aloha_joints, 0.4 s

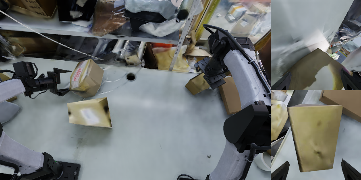R joints 3 129 122 -78 9 60, 460 -307 119, 10 -14 -98, -84 -54 -1, 91. L joints 24 109 60 -16 48 -66, 406 358 58, 57 -55 -61, 75 5 66, 87. Camera 99 -20 700, 41 5 -91, 11 -99 0
[0.426, 1.896, 1.042, -0.283, 0.840, -1.156, 0.94, 0.056, 2.249, 2.127, -1.362, 0.160, 1.054, 0.99]

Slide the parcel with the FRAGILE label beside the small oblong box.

[0.404, 1.893, 1.034, -0.268, 0.842, -1.174, 0.94, 0.082, 2.185, 2.031, -1.311, 0.189, 1.025, 1.00]
